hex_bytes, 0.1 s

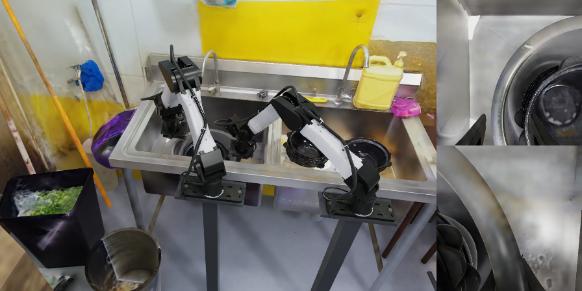R 90 991 1059, -9 91 41, 98 15 -11, 21. L -177 919 1100, 8 91 40, 99 -1 -16, 46. Camera 1085, 0 66 75, 100 0 0

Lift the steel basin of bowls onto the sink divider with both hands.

8007F980180A7F7807FFF800800800800800800803
